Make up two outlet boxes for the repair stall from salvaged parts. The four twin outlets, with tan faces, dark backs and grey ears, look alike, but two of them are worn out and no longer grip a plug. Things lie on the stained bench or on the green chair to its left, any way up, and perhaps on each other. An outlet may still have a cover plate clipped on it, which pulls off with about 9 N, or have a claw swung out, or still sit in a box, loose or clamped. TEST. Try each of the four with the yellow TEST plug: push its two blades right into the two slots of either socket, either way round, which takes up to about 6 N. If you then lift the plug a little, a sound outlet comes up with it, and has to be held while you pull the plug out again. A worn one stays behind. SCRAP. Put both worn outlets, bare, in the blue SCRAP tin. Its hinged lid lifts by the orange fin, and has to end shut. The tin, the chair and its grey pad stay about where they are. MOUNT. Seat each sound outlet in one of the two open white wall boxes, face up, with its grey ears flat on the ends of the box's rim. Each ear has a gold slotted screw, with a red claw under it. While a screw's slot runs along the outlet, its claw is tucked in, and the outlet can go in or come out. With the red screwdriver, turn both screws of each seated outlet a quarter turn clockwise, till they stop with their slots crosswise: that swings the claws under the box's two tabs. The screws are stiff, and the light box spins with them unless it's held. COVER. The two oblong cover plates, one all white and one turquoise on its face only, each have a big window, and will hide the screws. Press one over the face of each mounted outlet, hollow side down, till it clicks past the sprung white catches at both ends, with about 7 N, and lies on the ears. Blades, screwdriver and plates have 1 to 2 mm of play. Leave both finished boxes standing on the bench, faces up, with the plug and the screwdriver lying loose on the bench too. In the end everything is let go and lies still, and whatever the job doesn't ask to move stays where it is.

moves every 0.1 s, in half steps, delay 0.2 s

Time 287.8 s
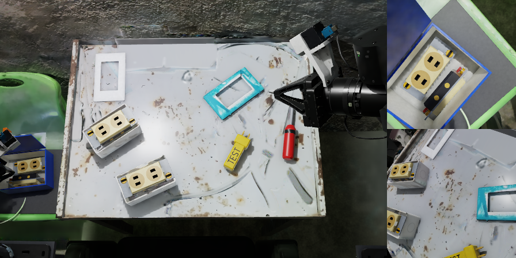C571 R529666320424558529561549562000 L368766314524594524576497435034

L477470568525436496500
L478468570526436498500
L479468569528438497500
L479466567526438498500
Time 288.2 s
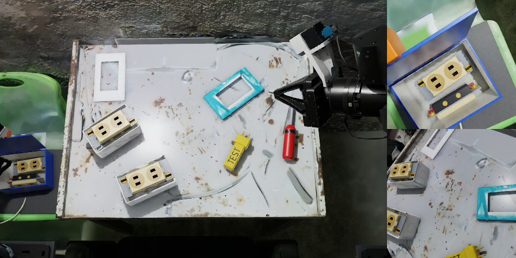C571 R529666320424558529561549562000 L366763319516592536592499462034

L472466568525436501500
L468464568526436502500
L468466564524442503500
L468468555522448504500
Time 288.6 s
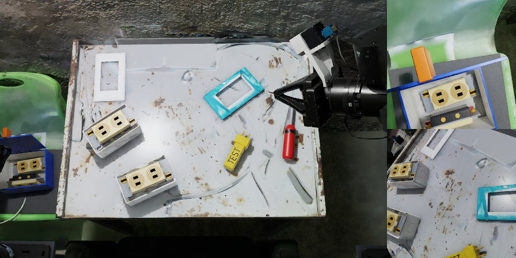C571 R529666320424558529561549562000 L366760326507589545599498488034

L472474542520462503500
L476478533516476505500
L479482524514486506500
L484484522513492507500
